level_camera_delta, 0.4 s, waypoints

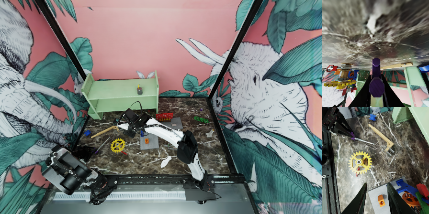R -204 712 367, -53 83 16, 25 -3 97, 40. L -443 836 292, 33 75 57, -87 1 49, 18. Camera 891, 2 77 63, 100 -2 0

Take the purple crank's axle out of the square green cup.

R500500500500500500501 L498506500500501501482
